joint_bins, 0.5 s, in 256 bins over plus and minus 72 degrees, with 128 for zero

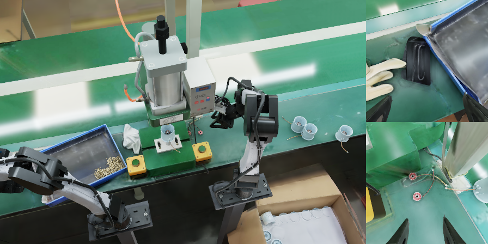R joints -17 95 51 -40 -42 -77, 304 -204 74, 29 62 -73, 89 -45 -3, 42. L joints 71 123 100 -72 36 93, 219 576 103, 53 -24 -81, -35 -93 4, 92. Camera -453 118 1215, 56 -14 -82, -25 -97 0

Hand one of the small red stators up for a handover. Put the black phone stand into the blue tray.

131 133 124 134 126 123 116 130 140 138 124 130 136 255
